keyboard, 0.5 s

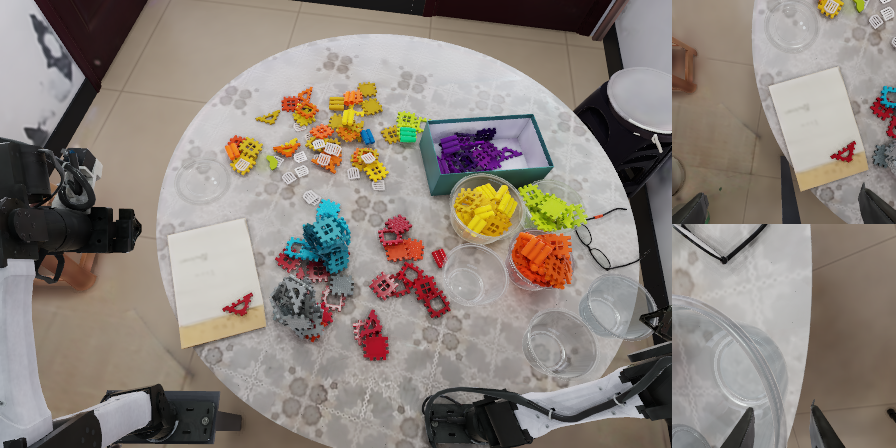R 672 849 201, -10 90 42, 85 29 -44, 32. L -354 613 292, 2 89 45, 100 -2 -1, 92. Camera 927, 2 90 44, 100 -2 0

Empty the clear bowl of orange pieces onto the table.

R> a4 r21 s3 i1 l3
